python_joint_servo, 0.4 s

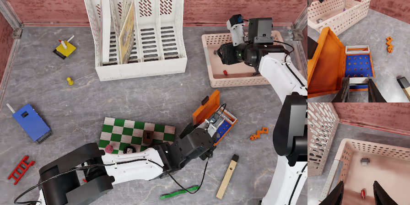R joints 1 123 96 -23 -15 -9, 560 -248 99, 61 27 -75, 31 -95 -9, 50. L joints -64 120 69 17 -16 -10, 274 -174 68, 59 -60 -54, -72 -70 0, 30. Camera 12 -6 847, 42 1 -91, 2 -100 -1
right.servo_j([0.017, 2.154, 1.677, -0.396, -0.269, -0.149])
right.gripper.move(0.050)
left.servo_j([-1.111, 2.095, 1.211, 0.303, -0.288, -0.170])
left.gripper.move(0.030)

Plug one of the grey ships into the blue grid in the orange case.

right.servo_j([0.028, 2.268, 1.605, -0.142, -0.189, -0.176])
right.gripper.move(0.049)
left.servo_j([-1.118, 2.166, 1.183, 0.422, -0.319, -0.188])
left.gripper.move(0.000)
